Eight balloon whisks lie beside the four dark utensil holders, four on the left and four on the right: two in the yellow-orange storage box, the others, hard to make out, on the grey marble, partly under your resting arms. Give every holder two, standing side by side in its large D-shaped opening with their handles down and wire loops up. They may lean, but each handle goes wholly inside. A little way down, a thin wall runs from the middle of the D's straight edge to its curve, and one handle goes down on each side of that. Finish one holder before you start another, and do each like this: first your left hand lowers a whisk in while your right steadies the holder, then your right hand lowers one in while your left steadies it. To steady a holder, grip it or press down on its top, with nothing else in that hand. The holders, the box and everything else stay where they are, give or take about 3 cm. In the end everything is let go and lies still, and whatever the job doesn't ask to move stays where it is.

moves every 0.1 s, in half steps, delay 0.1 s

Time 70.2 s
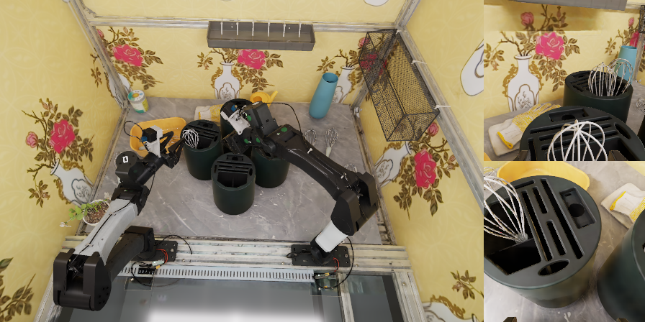C557 R489671386438564545563506577060 L446665382557497582582496443037

R597442485487526495500 L499458486511522512479
R598442480489526494500 L499458488511524514490
R604448479488526492500 L500462490512524516500
R604454481488526492500 L498464490512526516500
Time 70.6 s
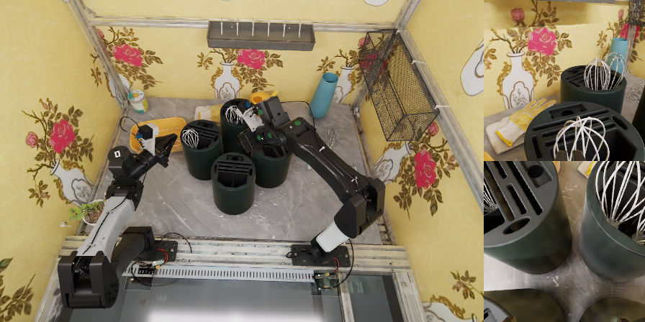C557 R503670384449574544573510567061 L443663382563501578578499437002

R604458481488526492500 L500470490510526516500
R604462479488526492500 L500470492512526516500
R578460481493518497500 L504468491511522514500
R575464479495518497500 L502470491511522514500
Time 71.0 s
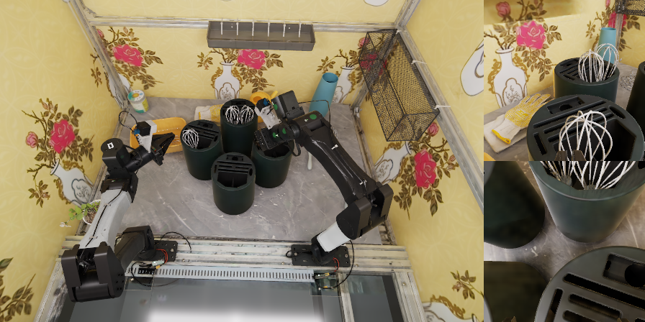C557 R516671384460581542581511557061 L442663382569506573573501431002

R580466480493518495500 L501472494512522516500
R592468482492520493500 L498474498512524516500
R572464484497516497500 L499476496511520514500
R570472483497514495500 L499478496511520514500
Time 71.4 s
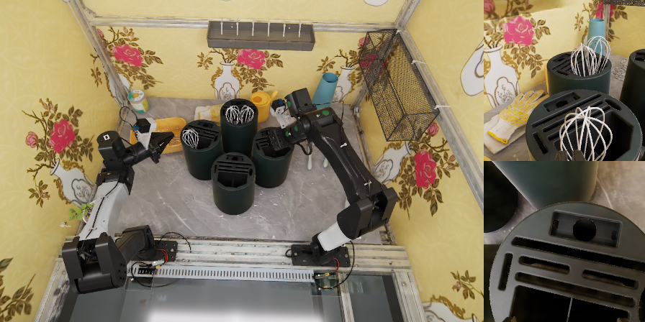C557 R529672382469587538588511546061 L442663383574510566566505425002

R574478482494514493500 L499480496512522516500
R586480483494518491500 L496480501512524516500
R571478486498514492500 L496480499511520514500
R569484487496512491500 L499482496511520514500
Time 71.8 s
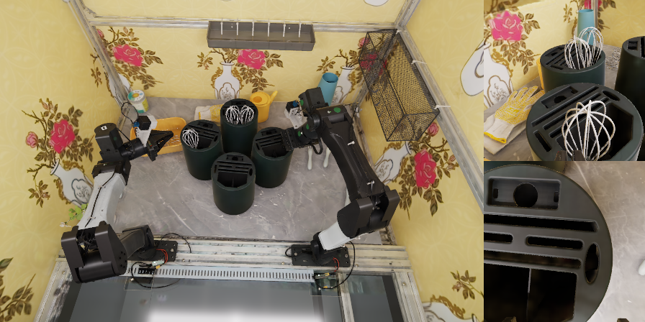C557 R543674380478592533593510534061 L441664385579516559559509420002

R571492486494514491500 L499484496509522514500
R583498488492516490500 L498484500509524514500
R568496493494514491500 L498486498509520512500
R564506492492512490500 L499490496508520510500
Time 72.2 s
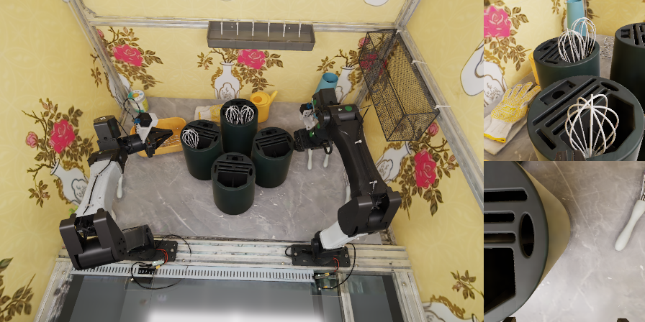C557 R552676379484594529596509526061 L440665386582521554552512416002

R568512491489514488500 L499490496508522510500
R580520491487516487500 L498486502509524512500
R566514492489514488500 L498484500508520508500
R565520490487514488500 L501488496508520508500
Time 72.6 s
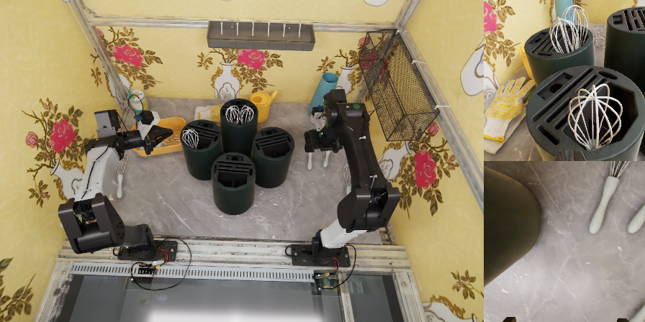C557 R563680379492597523599505516061 L440666388584527546544515411002

R567526489487514488500 L503490495506520507500
R577534489485518487500 L502488502506520509500
R565526490487514488500 L504486499508518507500
R562524493487514487500 L506488499506516507500
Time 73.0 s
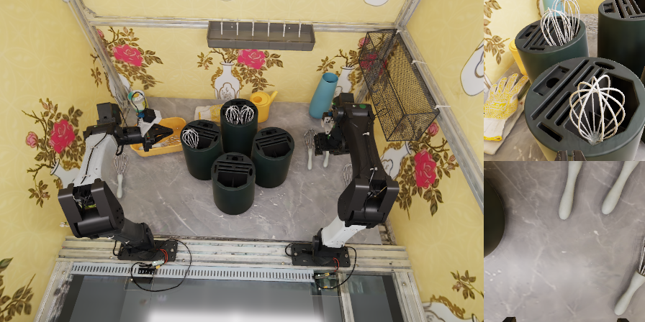C557 R574686378499599514600501506061 L439668389586532539536517408002

R564526494487514487500 L507490503506516507500
R576534491484518485500 L506492511504518509500
R559524491489514488500 L506492507504514507500
R558524495489516486500 L508494507504514507500
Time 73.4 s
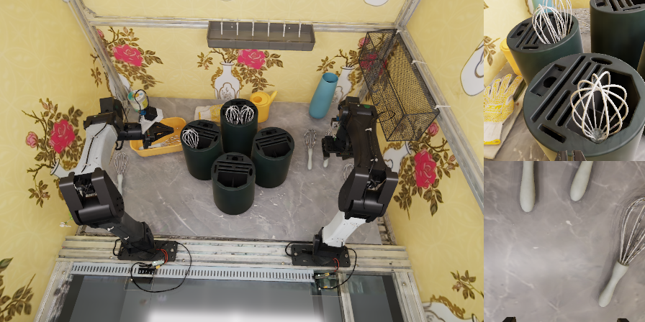C557 R585693376506600503600494496061 L440668391587536532527519406002

R561524497486518485500 L511496506504514509500
R567530498486522483500 L513494512504514509500
R567526499486524483500 L513496512504514507500
R560514501490520484500 L512494510504510507500
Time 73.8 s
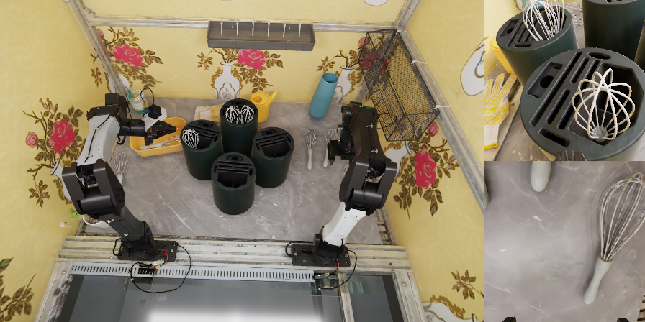C557 R593701376511599491599488489061 L441670393587541526520520404002

R550506503493518485500 L512492510503510505500
R544500503497516486500 L510490508503508503500
R533492503499512488500 L506490509502506502500
R529488504500510490500 L506492507
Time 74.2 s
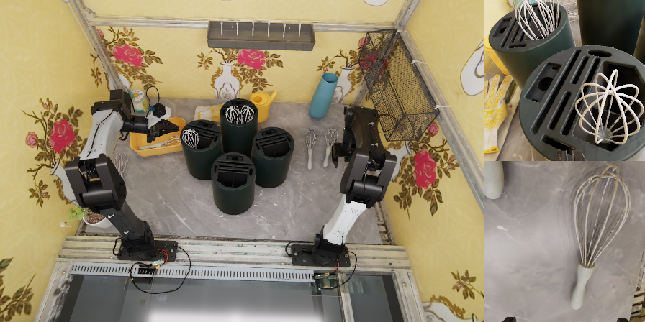C557 R599706375516597483597481482061 L443671395587544523515521403002

R528488504500510490500 L508490507502504502500
R528490504500510492500 L510488508
R527490502498510492500 L510486508504504501500
R527490502498510492500 L508488508
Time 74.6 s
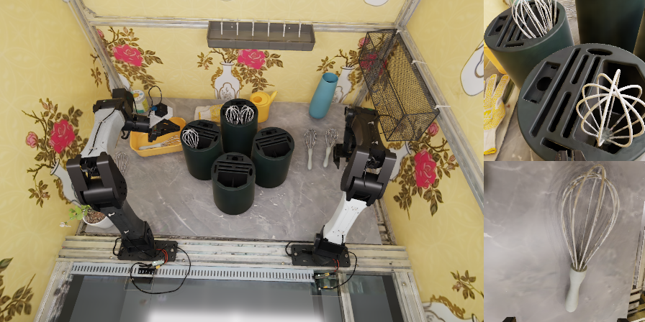C557 R601708375518596480595478479061 L444671395587545521513520403002

R525488503500510492500 L506488511502504500500
R520484498500508492500 L504486509
R516480499503506493500 L504486507
R514478499503504495500 L502486502
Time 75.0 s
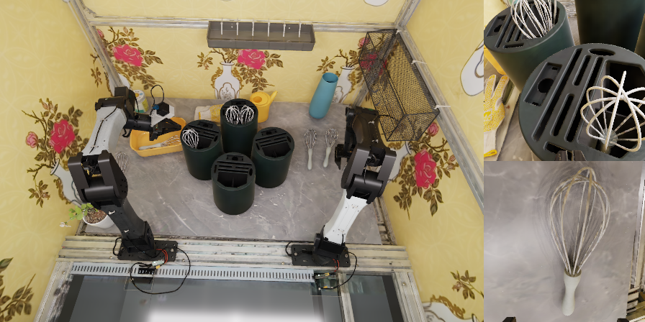C557 R603709376519596478594476477061 L445672396586546520512520403002

R512480499 L502486502
R512480499 L502484502
R510480500 L502484502
R510480500 L502484502
R510480500 L502484502
R510480500 L503484503
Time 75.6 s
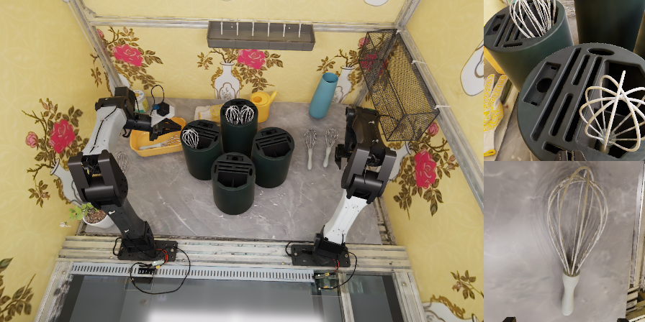C557 R603709376519596478594476477061 L445672396586546520511520403002

R510480500 L502486502
R510480500 L502492502
R506484499 L502494500
R503488497 L502494502
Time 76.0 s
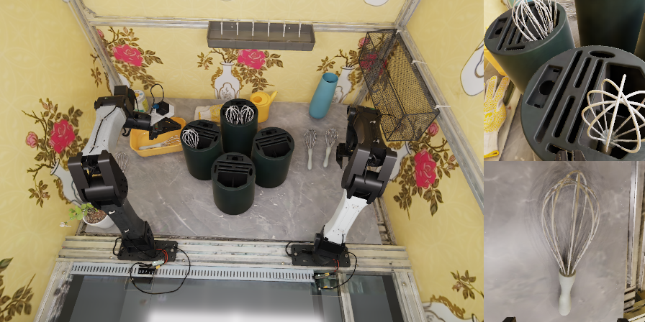C557 R605708376520596479594475475061 L445670396586546520511521403002

R499492496 L502494502
R500492498 L502494502
R500492498 L502494502
R500492498 L502494502
R500492498 L502496502
R500492498 L502496500
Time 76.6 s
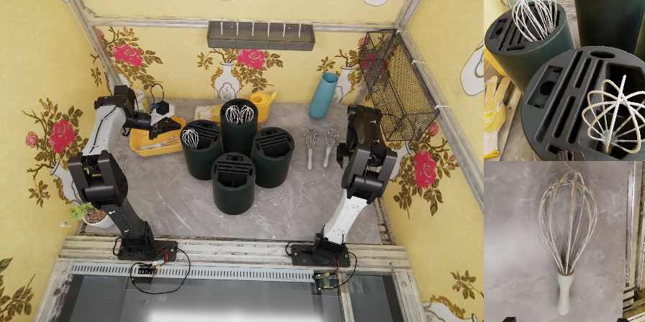C557 R605708376520596479594475475061 L445670396586546520511521403002

R500492498 L502496500
R500492498 L502496500
R500492500 L502496500
R500494500 L502496500
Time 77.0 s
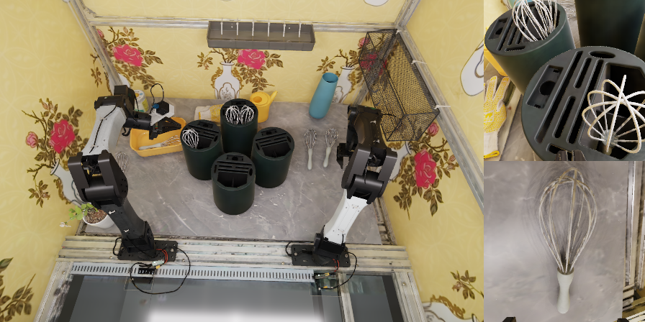C557 R605707376520596478594475475061 L445670396586546520511521403002

R500494500 L502496500
R500494500 L502496500
R500496500 L502496500
R503512493 L502496500
R507528486
R512552481
R517568482
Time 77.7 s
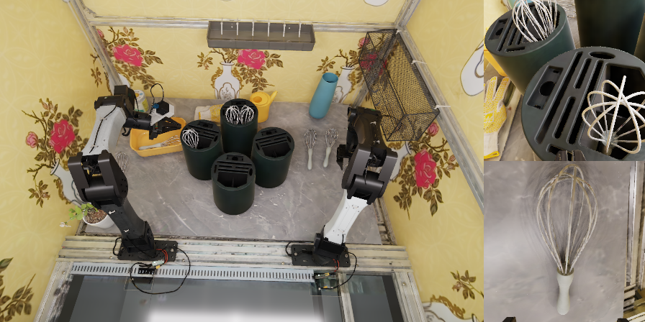C557 R605710374520595477593475475061 L445670396587546520511521403002

R522576499506496499500
R525578513508494498500
R528572527507494496500
R527574531504494499500
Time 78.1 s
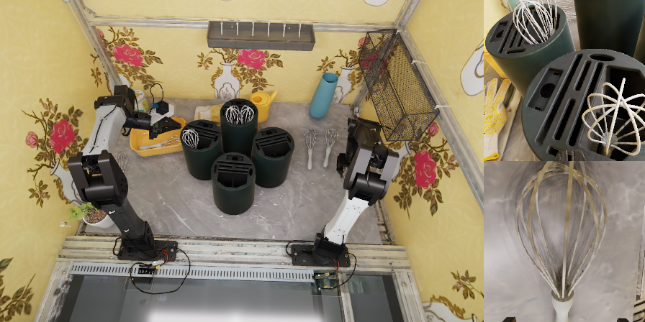C557 R607718371519595477593475474061 L445670396587545520511521403002

R521570530
R519558529
R513544524
R511534522
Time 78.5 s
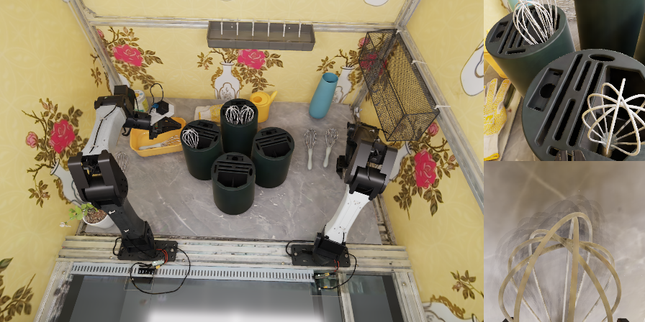C557 R611728375520595477593475474061 L445670396587545520511521403002

R508524517502496500460
R505520511502496500460
R504516507500496500460
R504516507500496500460
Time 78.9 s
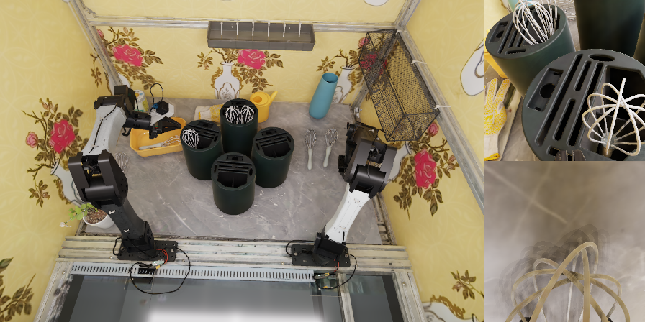C557 R612730376520596478593474474041 L445670396587545520511521403002

R504518507500496500460
R504518507500496500460
R504500507
R504482507502496500490
R502454508508496498490
R500430502510496498490
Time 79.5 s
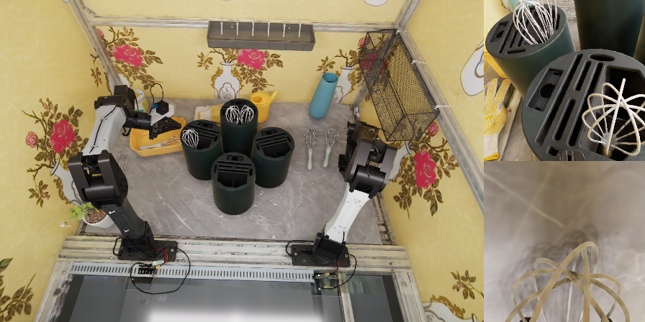C557 R612729378521596479593474474041 L445670396587545520511521403002

R500434498510496498490
R488422501512496499490
R473422498513494501490
R460422496513492503490
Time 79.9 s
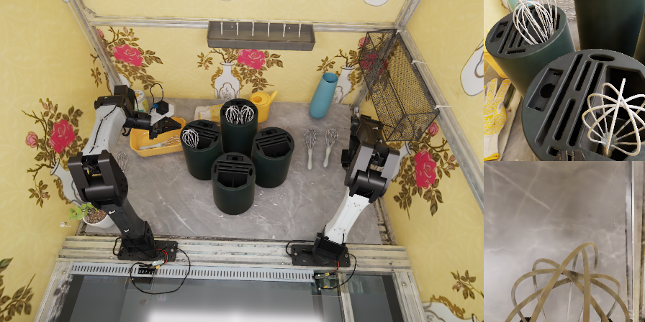C557 R612719378522596484593474473041 L445670396587545520511521403002

R448418497515490505490
R437418502518488506490
R433420502518488508490
R447440501514492509490
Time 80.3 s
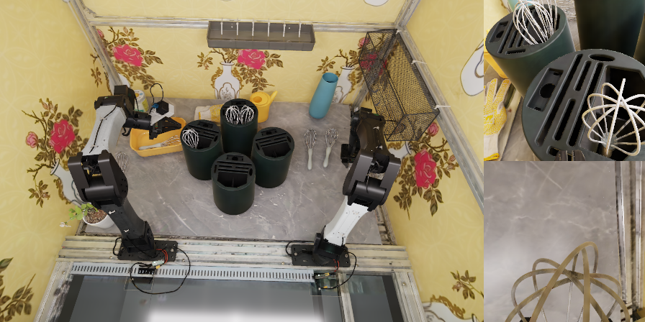C557 R607708377523597490594475475041 L445670396587545520511521403002

R445444502514492509490
R439444501517492511490
R429434501519488512490
R441442503519490510490
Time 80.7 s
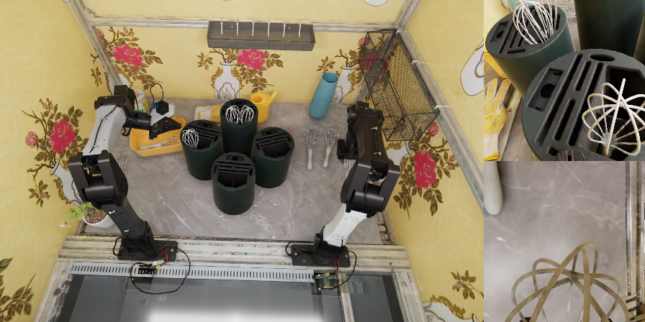C557 R599698377521598498595479478041 L445670396587545520511521403002

R441440503521490510490 L502504502
R437444502519488512490 L504506501
R425438502521486514490 L506508501
R438446506519488512490 L506510501
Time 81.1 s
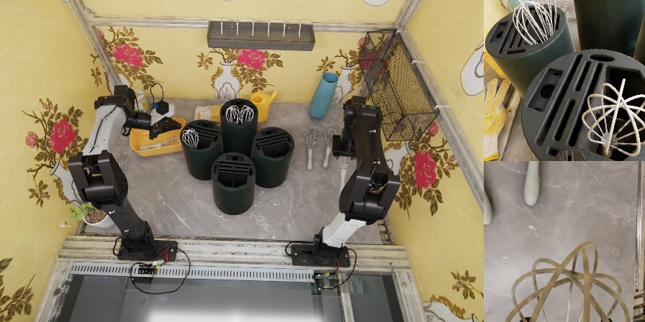C557 R590689376517598507597484482041 L445670396587545520511522403002

R437444504521488512490 L506512501
R435444502521486514490 L506516499
R423438503522484516490 L506518499
R435446504521486514490 L506514499
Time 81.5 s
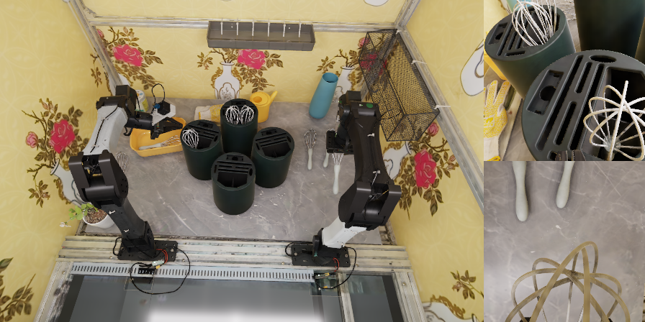C557 R582681376513598516599489488041 L446671397587545519510522403002

R435446504521486514490 L506512499
R433446502521486514490 L506512499
R421438505524482515490 L505514497
R436446506521486514490 L503512497
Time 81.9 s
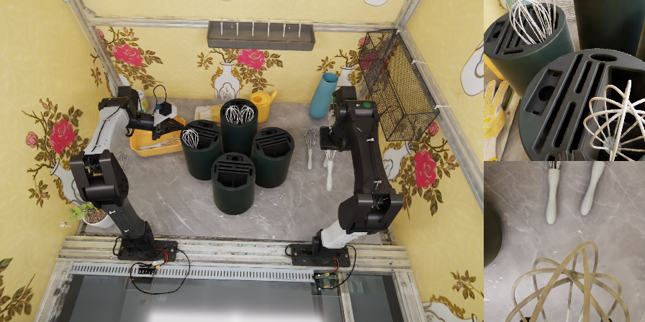C557 R573673376508596525600493494041 L447672397587545519510522403002

R435446504522486516490 L503510497
R433446504522484516490 L503510497
R421438505524480517490 L503512497
R434446506522484516490 L503510495
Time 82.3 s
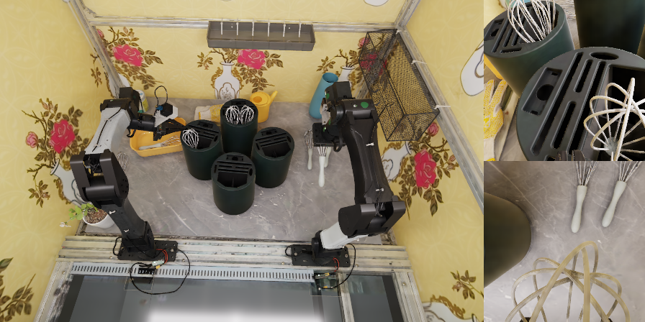C557 R564665376501594534600498501041 L448673397587545519510521403002

R434442506524484515490 L503508495
R429442505524484515490 L503510495
R419434506526480517490 L503510495
R436444506522484516490 L501508496
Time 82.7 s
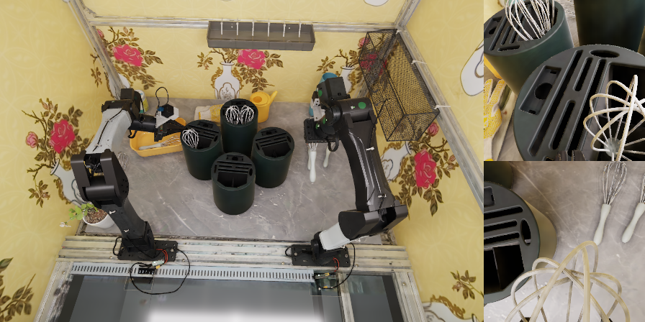C557 R555659376495591541600502509041 L448674397587545519510521403002

R436444508524484515490 L501506496
R428444510524484515490 L501508496
R414436511526480517490 L501510494
R431442513524484515490 L501508494
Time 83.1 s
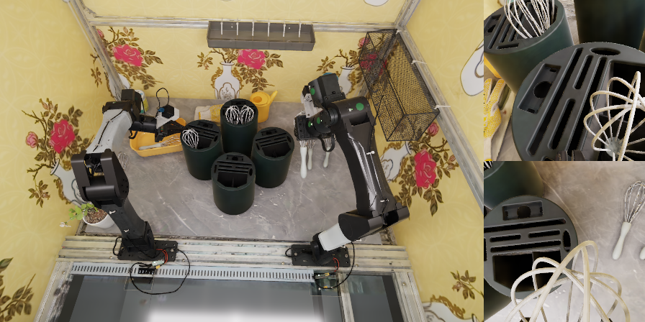C557 R544650375485586548598507519041 L448676397587545519510521403002

R431446521526486515490 L501508494
R424452527526484515490 L501508494
R408446530528482516490 L501510494
R425450533526486515490 L501506494
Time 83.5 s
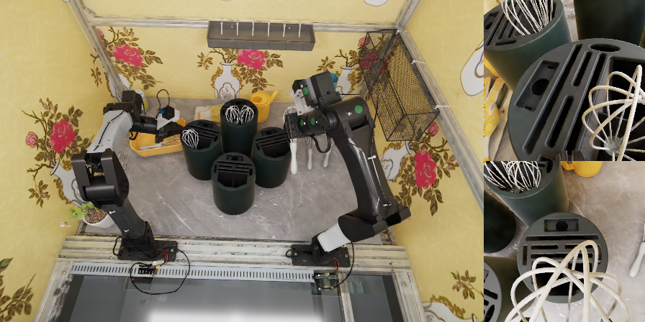C557 R535643374476581554595509528041 L448677397587545519510521403002

R424448535528486516490 L501506494
R418448537530486516490 L501506494
R401444536534482517490 L501508494
R416448535530486516490 L501506494
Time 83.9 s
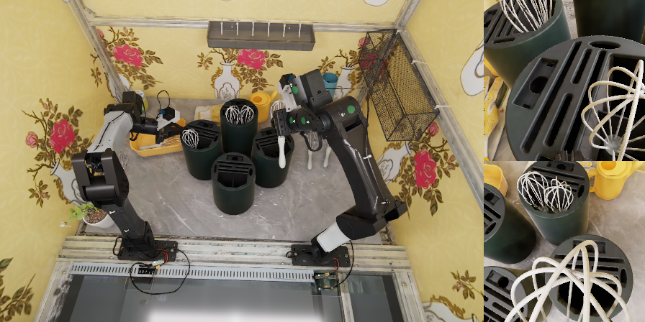C557 R524638375468575558592510537041 L448678397587545519510521403002

R416450539531488518490 L501508494
R411450540533488519490 L501512494
R394448540537484520490 L498514492
R410458536531486518490 L498514492
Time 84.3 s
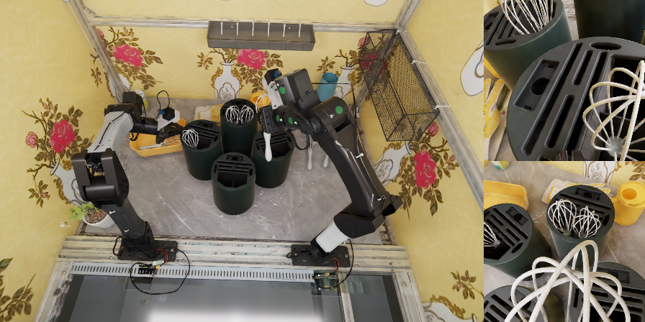C557 R513634377460567563589510545041 L448678398588543519510522403002

R409466541530486516490 L498518492499498506500
R403470542532486515490 L498520492497496507500
R388472541534484517490 L498522492497496507500
R403472536530486516490 L498524492495496507500
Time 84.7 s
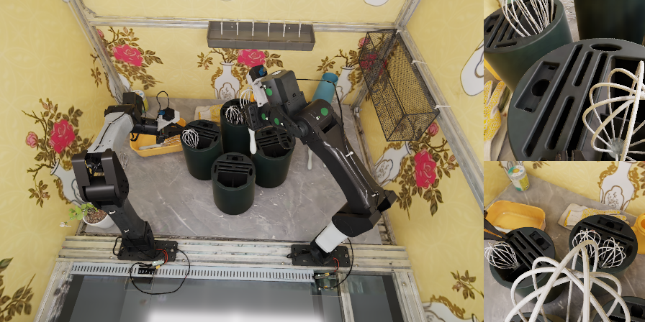C557 R504631379454559566586510550041 L449678398588543519510523403002

R406470537532486515490 L498526492495498507500
R402468538534486517490 L496528493493498508500
R389472535534484517490 L496532493493498508500
R405476531530488514490 L496532491493498508500
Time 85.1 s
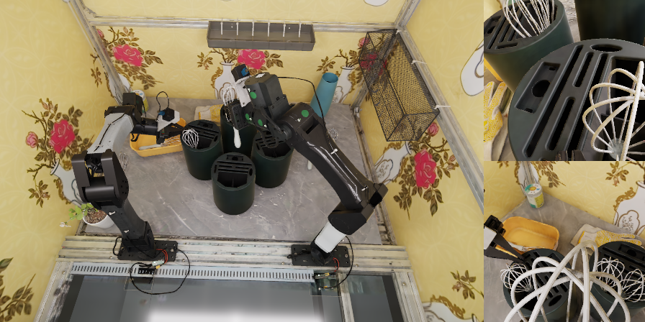C557 R492631382448551568582508557041 L449678398589542520511523403002

R405478531530488514490 L496534491493496508500
R406478531530488516490 L496538491494496510500
R404480527530488516490 L496540491492496510500
R421484524526490515490 L494540493490496512500
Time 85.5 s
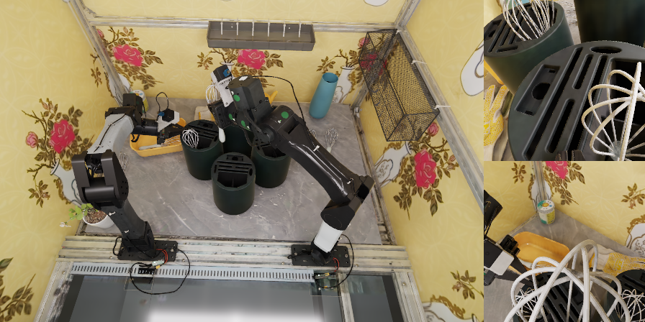C557 R478631386442542570578505563041 L449678398589540520511525404002

R431486519523492513490 L494542493490496510500
R440484517521492514490 L494544491490496510500
R440484517521492514490 L494546491490496510500
R444490514519492512490 L494548491488496513500
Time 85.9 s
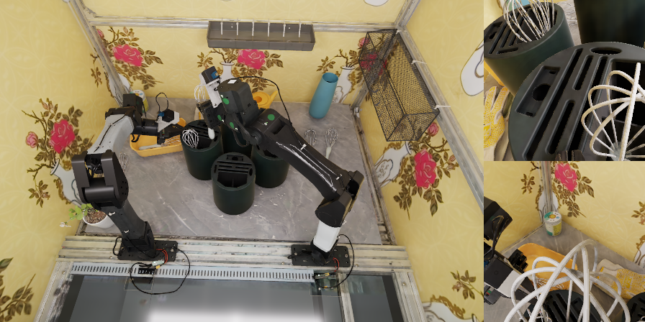C557 R470632388438536570576503565041 L449678398590539520510526404002

R448494514517494511490 L492548492487496513500
R457492509514494509490 L492548492487494513500
R467494507512494510490 L492548492487494513500
R473498506512496508490 L492548492487494513500
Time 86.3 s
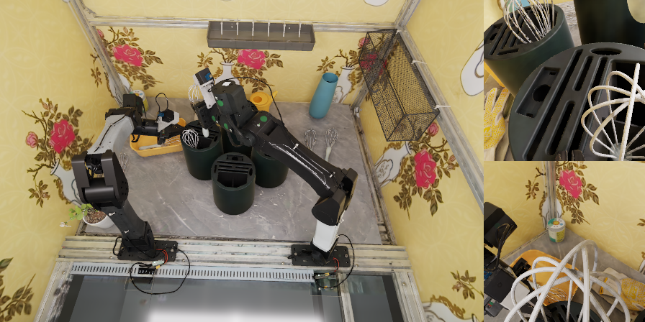C557 R466633389437533570575502566041 L449678398590539520510526404002

R476504503510496508490 L492548492487496513500
R478502503510496508490 L492550492487496513500
R480494500512496510490 L492548492487496513500
R481480498513496512490 L492548492487494513500
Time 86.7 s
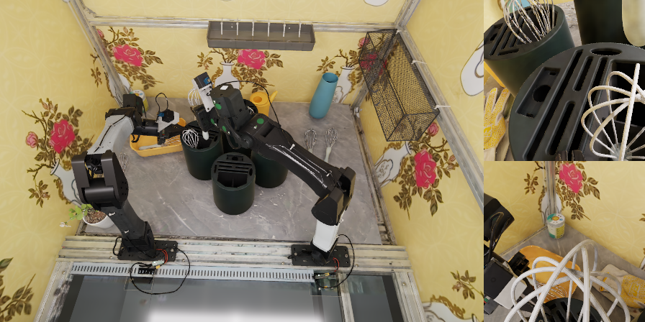C557 R465637390437535570575501566041 L449678398590539521511527404002

R483470498513496513490 L492548492487494513500
R485462497515496513490 L492548492487496515500
R485464495513496512490 L492550492487496513500
R487466495513496512490 L492548492487496513500
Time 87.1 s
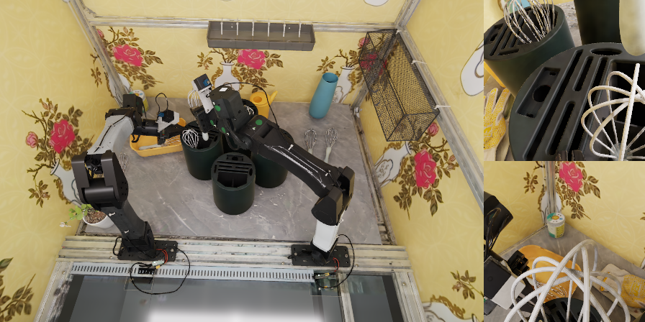C557 R465639390438535570575501566041 L449678398590539521511527404002

R487468495513496512490 L492548493487494515500
R487468495513494512490 L492548493487494513500
R487468495513494512490 L492548493487496515500
R487468495513494512490 L492550492487496513500
R487466495513496512490 L492548492487496513500
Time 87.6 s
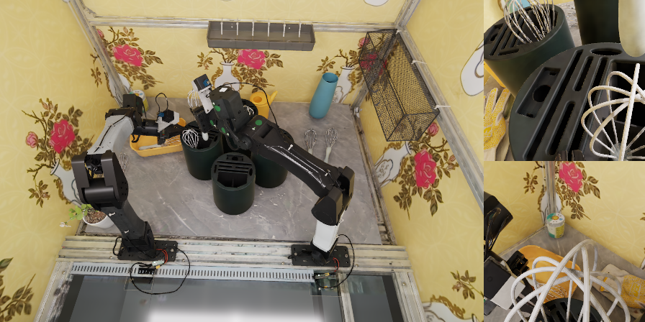C557 R465639391438534570575501566041 L449678398590539521511527404002

R487466495513496512490 L492548493487494515500
R487466495513496512490 L492548493487496515500
R487466495513494512490 L492548492487496515500
R487466495513494512490 L492548492487496515500
R489466494510496510490 L492548493487496515500
R490468494510496510490 L492548493487496515500
R490468494510496510490 L492548493487496515500
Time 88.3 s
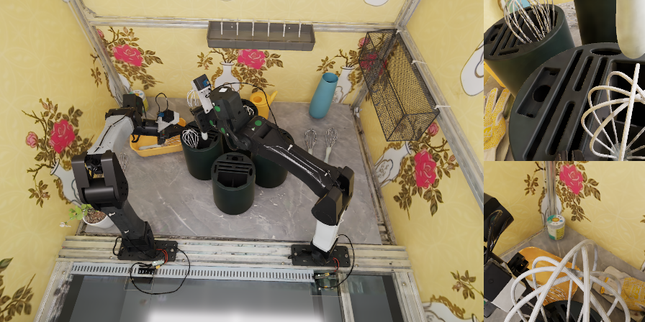C557 R464639391437533570575501567041 L449678398590539521511527404002

R491468496510496510490 L492548493487494513500
R491468496510496510490 L492548493487494513500
R491468496510496510490 L492548492487496515500
R491468496510496510490 L492550492487496515500
R491468496510496510490 L492548492487496515500
R493472495508496510490 L492548493487496515500
R495478495506498507490 L492548493487496515500
R497482497503498505490 L492548493487496515500
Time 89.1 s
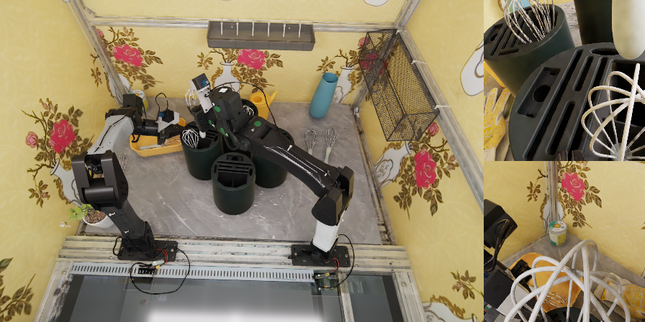C557 R463637391436530571574500567041 L449678398590539521511527404002

R499484496 L492548493487496515500
R500486498 L492548493487496515500
R500486498 L492548493487496515500
R501492494 L492548493487496515500
R502500491 L492548493487496515500
R502518489 L492548493487496515500
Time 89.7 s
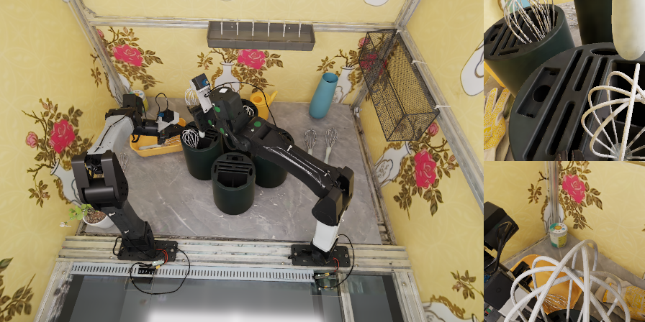C557 R463637390436529571574501567041 L449678398590539521511527404002

R502530491 L492548493487496515500
R501540494 L492548493487496515500
R499544496503500505490 L492548493487496515500
R499548496506500507490 L492548493487496515500
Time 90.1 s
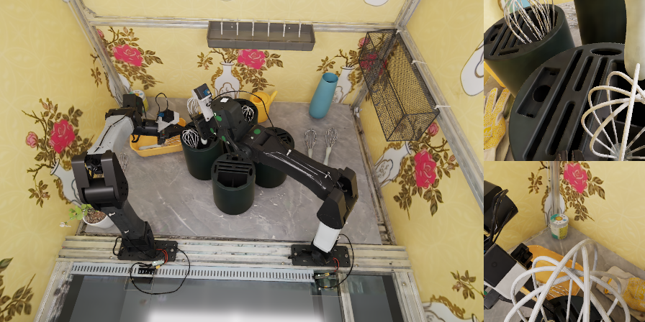C557 R464645389436531570574500568041 L449678398590539521511527404002

R499550496506500509490 L492548493487496515500
R499554496506500509490 L492548493487496515500
R499552496506500511490 L492548493487496515500
R498538498506500511490 L492548493487496515500
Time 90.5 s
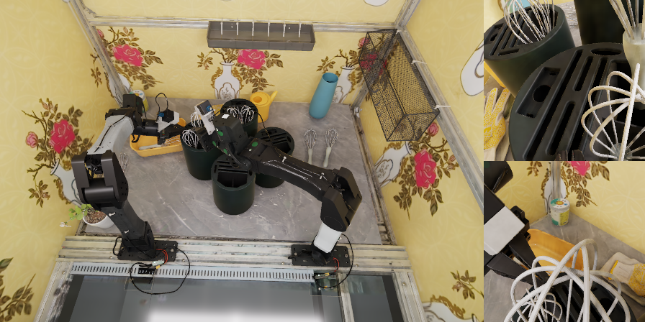C557 R464660387436533569573500568041 L449678398590539521511527404002

R499536496508502510490 L492548493487496515500
R497538497509502512490 L492548493487496515500
R498528498506502511490 L492548493487496515500
R500526500506502509490 L492548493487496515500
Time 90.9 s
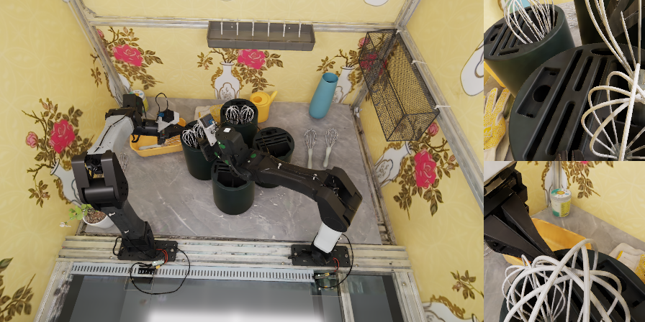C557 R464670386435532569573500568041 L449678398590539521511527404002

R499522504506502509490 L492548493487496515500
R499524504504502507490 L492548493487496515500
R499524504 L492548493487496515500
R495512505501502504514 L492548493487496515500
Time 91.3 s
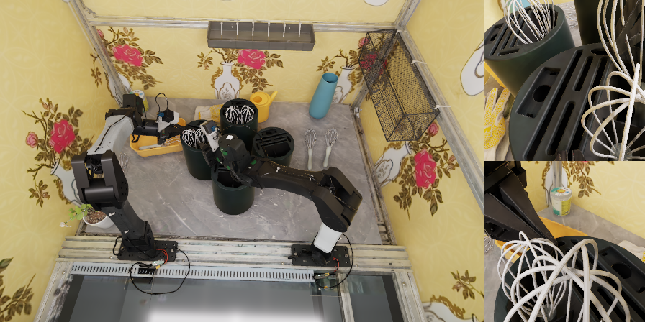C557 R465675385434529570573500568041 L449678398590539521511527404002

R495512505500502502505 L492548493487496515500
R495516505 L492548493487496515500
R497518505 L492548493487496515500
R497520505 L492548493487496515500
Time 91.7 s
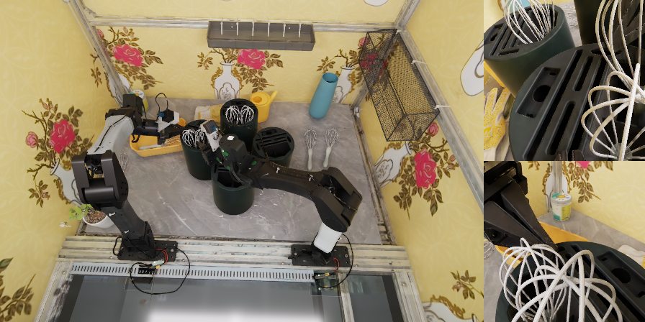C557 R465674385434526570573501568046 L449678398590539521511527404002

R497522505 L492548493487496515500
R497522505 L492548493487496515500
R497522505498502498520 L492548493487496515500
R497522505498502498520 L492548493487496515500
